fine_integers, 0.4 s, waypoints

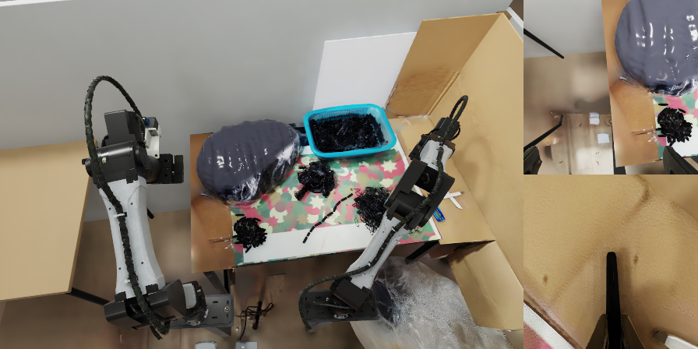R 445 -565 30, 36 -36 -86, -69 -72 1, 12. L 279 243 298, 47 0 -88, -1 -100 -1, 93. Camera -124 -1 941, 51 0 -86, -4 -100 -2
44488,-56526,2950,26389,-10521,7221,1160,27864,24293,29847,-30431,122,-7566,9320

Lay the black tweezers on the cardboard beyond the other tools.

47276,-59082,2443,26580,-9742,7962,652,27868,24292,29854,-30430,122,-7572,9320
